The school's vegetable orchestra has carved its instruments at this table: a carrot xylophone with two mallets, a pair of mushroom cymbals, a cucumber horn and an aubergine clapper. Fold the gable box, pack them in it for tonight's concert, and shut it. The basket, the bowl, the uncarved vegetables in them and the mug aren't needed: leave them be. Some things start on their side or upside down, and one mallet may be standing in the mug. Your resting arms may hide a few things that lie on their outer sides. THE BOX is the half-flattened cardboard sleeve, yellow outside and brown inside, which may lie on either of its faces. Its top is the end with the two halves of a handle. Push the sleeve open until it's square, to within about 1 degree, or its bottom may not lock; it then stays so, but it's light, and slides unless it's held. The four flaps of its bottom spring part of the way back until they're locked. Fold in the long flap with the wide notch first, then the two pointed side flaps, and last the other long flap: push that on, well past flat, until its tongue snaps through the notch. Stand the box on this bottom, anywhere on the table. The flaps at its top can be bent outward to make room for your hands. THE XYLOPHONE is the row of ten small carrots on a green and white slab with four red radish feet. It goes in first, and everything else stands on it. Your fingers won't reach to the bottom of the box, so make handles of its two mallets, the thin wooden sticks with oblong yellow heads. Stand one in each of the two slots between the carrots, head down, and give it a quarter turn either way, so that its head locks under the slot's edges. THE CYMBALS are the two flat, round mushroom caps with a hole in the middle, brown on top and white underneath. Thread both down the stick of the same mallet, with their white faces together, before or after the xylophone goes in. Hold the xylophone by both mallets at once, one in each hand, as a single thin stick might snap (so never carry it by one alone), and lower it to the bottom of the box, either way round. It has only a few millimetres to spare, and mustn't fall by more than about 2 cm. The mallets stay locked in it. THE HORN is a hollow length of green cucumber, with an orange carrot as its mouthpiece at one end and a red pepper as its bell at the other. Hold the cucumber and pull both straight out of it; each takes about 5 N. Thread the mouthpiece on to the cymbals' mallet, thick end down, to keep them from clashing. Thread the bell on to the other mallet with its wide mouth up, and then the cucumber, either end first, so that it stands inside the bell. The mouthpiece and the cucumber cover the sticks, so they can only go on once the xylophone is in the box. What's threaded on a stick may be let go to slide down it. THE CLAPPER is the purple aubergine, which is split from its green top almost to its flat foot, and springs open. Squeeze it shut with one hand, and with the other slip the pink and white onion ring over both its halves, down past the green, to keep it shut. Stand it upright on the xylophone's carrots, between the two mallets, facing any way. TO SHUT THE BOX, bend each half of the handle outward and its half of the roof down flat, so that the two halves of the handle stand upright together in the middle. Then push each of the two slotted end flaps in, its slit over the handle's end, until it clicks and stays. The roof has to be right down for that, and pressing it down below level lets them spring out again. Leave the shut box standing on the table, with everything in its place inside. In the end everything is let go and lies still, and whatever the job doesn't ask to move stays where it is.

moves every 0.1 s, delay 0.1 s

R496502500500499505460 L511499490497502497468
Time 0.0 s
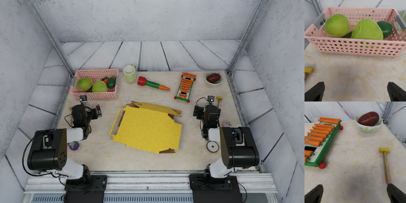C556 R574716385517545588598499481092 L406714387491544589600502510093

R492503499501498510460 L523498480493505493468
R488505499501497514460 L532495472491507491483
R486506498501496517476 L536495469490508490500
R487506499501496518485 L536502466487507490500
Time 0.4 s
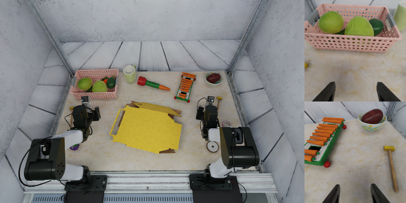C556 R571717385512546588598506484039 L412711382497547588600497505062

R487505499501497519500 L536509463483507490500
R490503500501498514500 L525511471486504493500
R489502500501498514500 L524509471486504494500
R489502500501497515500 L526506471486504495500
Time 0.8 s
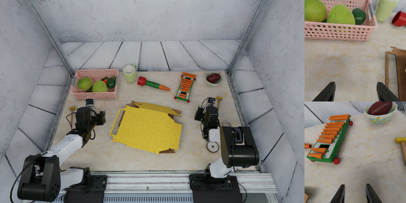C556 R568718384503547588597520486030 L422710374507555583599490498062

R488504500501497517500 L532500468486505495500
R491503500501498513500 L522496478491502496500
R490502500500498514500 L520493479491501497500
R489501500500497515500 L521494477490500498500
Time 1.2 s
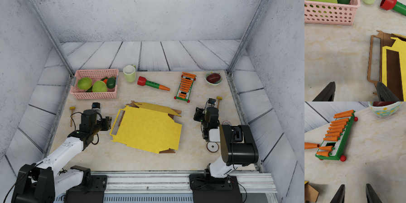C556 R565720384494548587593534488030 L433712364517566574598484492062

R488502500500497517500 L527491472490501498500
R491502501500498513500 L519491480493500499500
R490502500500497513500 L516492480493499500500
R489501500500497515500 L518493478492499501500
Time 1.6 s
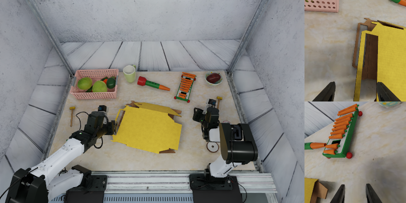C556 R562721383486548587589545490030 L442711356522571567597481488062

R488502500499497517500 L526490473491501501500
R490501500499498513500 L518490481494499501500
R490501500499497513500 L515490481495497502500
R489500500499497514500 L516492478494497503500
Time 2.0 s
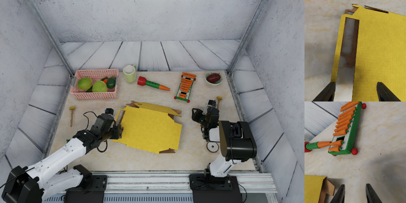C556 R559722383477547585582557491030 L451710348524578558597481485062

R487502500498496516500 L524491474493499504500
R490500500499497513500 L515492483495498503500
R490499501499497513500 L513494483495497504500
R490498502499497514500 L514495480496497506500
